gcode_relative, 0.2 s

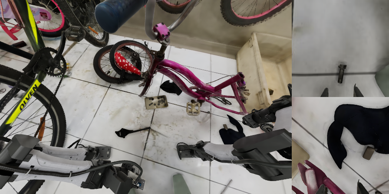R 154 -600 140, -1 -28 -96, -37 89 -25, 37. L -106 56 50, -24 -50 -83, -95 30 9, 28. Camera 50 -2 715, 42 -2 -91, -2 -100 1

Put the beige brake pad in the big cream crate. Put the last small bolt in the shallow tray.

T1 G91 G1 X-2.0 Y10.5 Z-25.7 A2.7 B-1.4 C-2.1 S37.8
T2 G91 G1 X0.1 Y0.3 Z-0.6 A0.0 B0.0 C0.0 S28.6
